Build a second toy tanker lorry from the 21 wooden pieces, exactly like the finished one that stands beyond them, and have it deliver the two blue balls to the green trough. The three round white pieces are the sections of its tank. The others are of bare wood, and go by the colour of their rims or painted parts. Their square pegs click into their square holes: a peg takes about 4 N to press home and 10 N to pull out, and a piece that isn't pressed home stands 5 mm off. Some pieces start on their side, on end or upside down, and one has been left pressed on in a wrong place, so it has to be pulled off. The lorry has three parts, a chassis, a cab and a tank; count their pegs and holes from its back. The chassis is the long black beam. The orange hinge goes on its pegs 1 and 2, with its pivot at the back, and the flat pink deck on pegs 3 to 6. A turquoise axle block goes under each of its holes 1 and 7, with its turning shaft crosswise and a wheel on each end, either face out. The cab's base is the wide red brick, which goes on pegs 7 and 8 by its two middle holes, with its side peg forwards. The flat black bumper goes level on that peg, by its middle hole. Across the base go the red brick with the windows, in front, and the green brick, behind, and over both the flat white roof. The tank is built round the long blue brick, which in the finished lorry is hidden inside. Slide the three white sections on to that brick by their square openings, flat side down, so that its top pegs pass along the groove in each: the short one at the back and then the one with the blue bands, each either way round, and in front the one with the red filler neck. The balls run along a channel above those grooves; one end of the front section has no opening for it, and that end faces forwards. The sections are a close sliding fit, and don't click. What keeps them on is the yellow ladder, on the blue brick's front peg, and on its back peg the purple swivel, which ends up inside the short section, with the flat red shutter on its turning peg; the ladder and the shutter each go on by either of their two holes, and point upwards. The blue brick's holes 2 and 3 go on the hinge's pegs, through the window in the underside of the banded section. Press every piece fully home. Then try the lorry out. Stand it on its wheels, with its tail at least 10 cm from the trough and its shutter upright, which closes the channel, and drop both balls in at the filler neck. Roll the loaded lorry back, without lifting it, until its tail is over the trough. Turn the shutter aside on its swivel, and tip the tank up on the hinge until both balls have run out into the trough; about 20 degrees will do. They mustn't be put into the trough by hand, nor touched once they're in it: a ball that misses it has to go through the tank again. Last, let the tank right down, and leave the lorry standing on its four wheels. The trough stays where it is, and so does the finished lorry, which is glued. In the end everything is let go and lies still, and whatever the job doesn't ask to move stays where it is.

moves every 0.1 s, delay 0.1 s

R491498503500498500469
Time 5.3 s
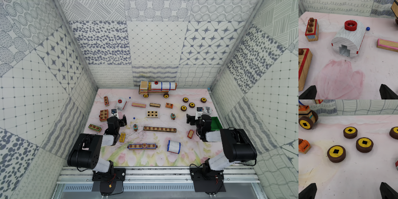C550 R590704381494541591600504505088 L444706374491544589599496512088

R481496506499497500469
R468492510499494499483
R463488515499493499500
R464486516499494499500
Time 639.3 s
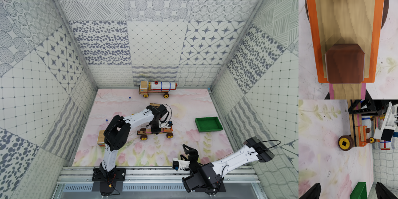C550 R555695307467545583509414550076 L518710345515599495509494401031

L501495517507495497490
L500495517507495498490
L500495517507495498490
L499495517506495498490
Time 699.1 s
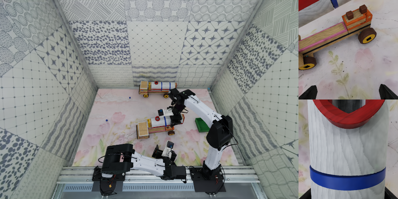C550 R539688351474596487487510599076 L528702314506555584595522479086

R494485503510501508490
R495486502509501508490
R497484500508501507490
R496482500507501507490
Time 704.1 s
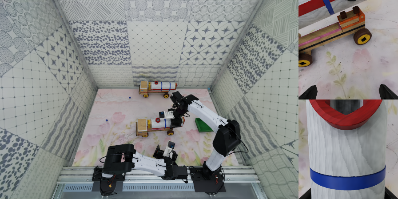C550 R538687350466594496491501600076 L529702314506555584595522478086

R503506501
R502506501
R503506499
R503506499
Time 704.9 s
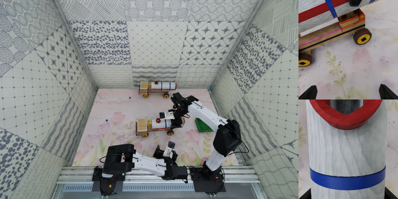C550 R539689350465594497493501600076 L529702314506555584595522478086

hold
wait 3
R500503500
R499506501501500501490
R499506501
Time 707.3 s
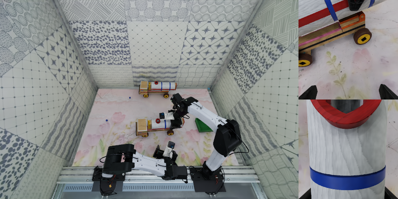C550 R538691351464593497493500600076 L529702314506555584595522478086

R500504500
hold
R501498499
hold
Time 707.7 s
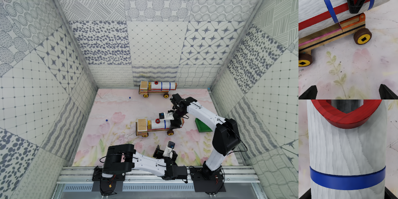C550 R538693351465594496493502600076 L529702314506555584595522478086

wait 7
R504510497499501497490
R508520494498501495490
R514529490495502491490
R520536486492502488490
R520535486492502488490
R519533487492501488490
R518531487492501488490
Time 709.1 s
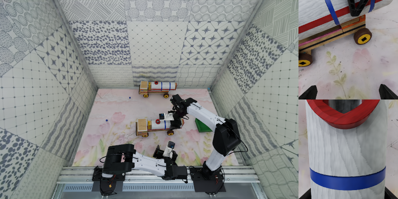C550 R539694351465594497494501600076 L529702314506555584595522478086

R509517493497501494490
R501502499501500500490
R501503500
R502503498
R502504498
R503504498
R503504498
R502504498
R502504498
R502504498
R503503498
R502503498
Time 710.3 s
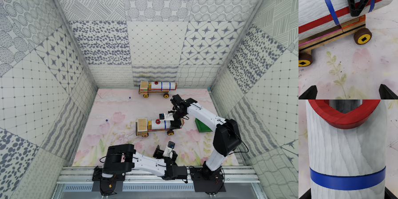C550 R539694351465593498494500600076 L529702314506555584595522478086

R502503498
R502503498
R503503498
R501502499499500499514
R500501500500500500512
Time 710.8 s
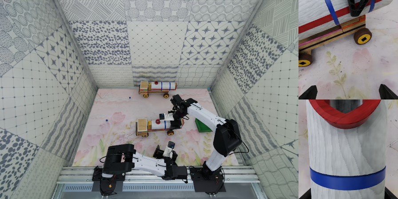C550 R539694351464593498494500600076 L529702314506555584595522478086

R499500501500500500512
hold
hold
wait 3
R502492501501500500500 L493495504499500499460
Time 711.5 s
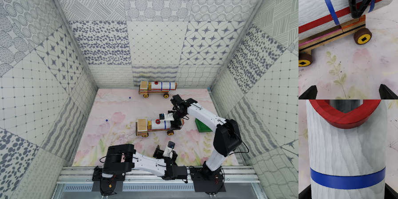C550 R539694351464593498494500600087 L529702314506555584595522478086

R504484501503501501500 L486491508499499499460
R505470502505501502500 L472478516498498498466
R506458502506501503500 L464463522497497496486
R507461502506501502500 L463458523497496494493
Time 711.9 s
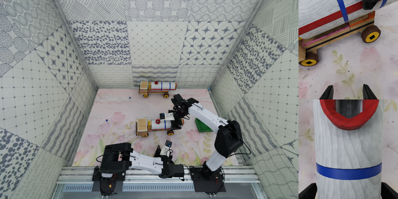C550 R539690351463593500494497600087 L523701316504556583595523480038

R508470500504501501500 L465462521497497496500
R508481497 L466471518497498499500
R506488498 L474482511497499501500
R505492500 L474482511497499501500
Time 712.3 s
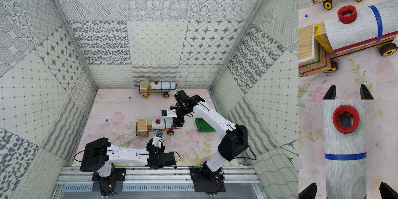C550 R540680351461592505495492600087 L512690323503558582597517485034

R504495501 L471481513497499500500
R504497501 L464478517496497499500
R503497502 L472480513497498499500
R503497502 L474481512497499499500
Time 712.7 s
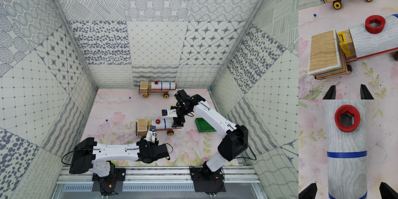C550 R540680351461592505496493600087 L502684328500560580598516488034

R502497502 L472484513496499500500
R501498502 L464481517496497499500
L473484512497499498500
L473486511497499499500
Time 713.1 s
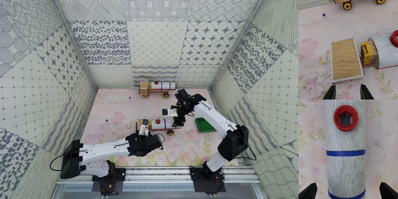C550 R541679351461592505496493600087 L493679333497562578599514493034

R501502500 L472489512496499499500
R501502500 L465486517495498499500
L474487511497500498500
L475488511497500498500
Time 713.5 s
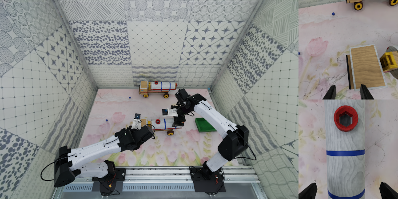C550 R541679351461592505495492600087 L480675339492565575599513499034

L474490513496500498500
L466489518495498497500
L476489513497500496500
L480489512498502496500
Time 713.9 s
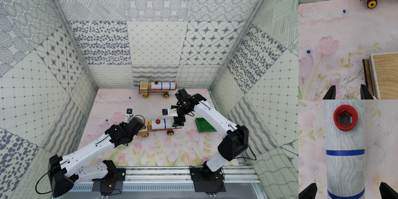C550 R541679351461592505495492600087 L470674343488569571599513504034

L479488515498501495500
L471487521499499494500
L481485517501500494500
L485484519502502493500
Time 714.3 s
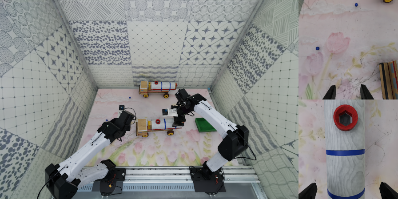C550 R541679351461592505495492600087 L459676346484575565599513509034

L483485522503502493500
L473485527503499492500
L484485523504501494500
L487488524504502494500
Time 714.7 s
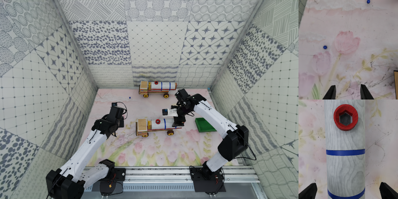C550 R541679351462592505495492600087 L447677351482579559598510516034

L484491526504501494500
L474494530503498494500
L483490526505500495500
L486493527506501495500
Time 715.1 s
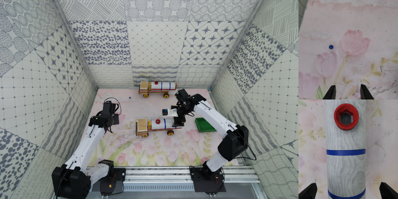C550 R541679351462592505495493600087 L438682355482583553598508520034

L483496528506500495500
L475502532505498495500
L482498528506499496500
L485499528507500497500
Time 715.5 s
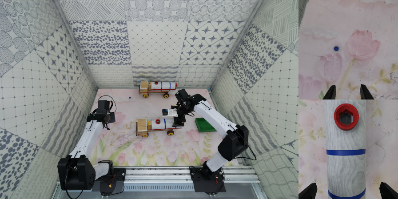C550 R541679351462592505495493600087 L432687358483586549597506524034

L485502529508500497500
L479510530506498497500
L484506526506499498500
L487511524506499498500
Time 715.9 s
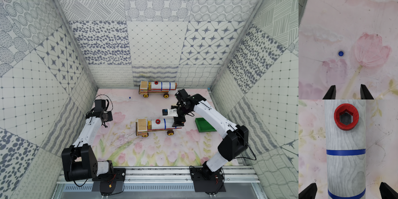C550 R541679351462592505495493600087 L425693363483587546596504528034

L488515523506499498500
L484525523505498498500
L488518520505498499500
L491515520506499499500
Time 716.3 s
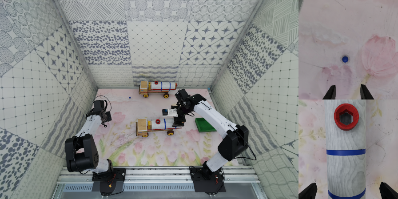C550 R541679351462592505495493600087 L420704366483589542595503532034

L494511520508499499500
L494514519507499499500
L494514516506499499500
L495508517506499499500
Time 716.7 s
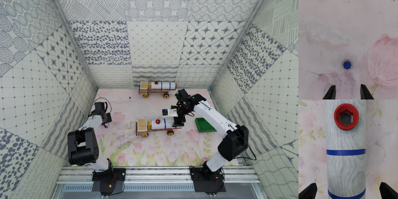C550 R541679351462592505495493600087 L419711367483589541594503533034

L496501516507499499500
L497499515507499499500
L497499513507499499500
L497501512506499499500
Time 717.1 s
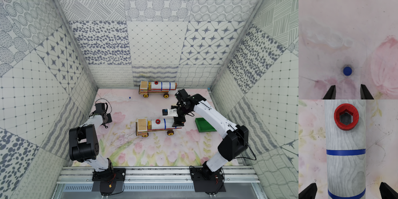C550 R541679351462592505495493600087 L418714369483589542594503534034

L497503511505499499500
L497503511505499499500
L497502511505499499500
L498499510506499499500
